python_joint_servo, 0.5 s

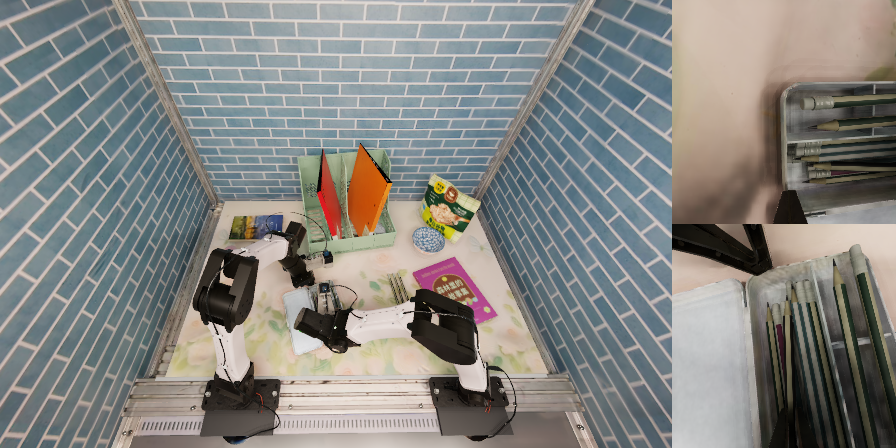R joints 73 118 70 -17 32 58, 215 96 24, 61 19 -77, 17 -98 -11, 5. L joints -18 110 71 -47 22 52, 318 134 39, -5 -38 -92, -94 -30 17, 0. Camera -123 64 885, 64 -2 -77, -1 -100 1
right.servo_j([1.276, 2.057, 1.225, -0.289, 0.563, 1.005])
right.gripper.move(0.005)
left.servo_j([-0.312, 1.915, 1.241, -0.815, 0.385, 0.901])
left.gripper.move(0.000)

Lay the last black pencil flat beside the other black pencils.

right.servo_j([1.271, 2.029, 1.264, -0.343, 0.557, 1.000])
right.gripper.move(0.000)
left.servo_j([-0.314, 1.939, 1.236, -0.815, 0.377, 0.899])
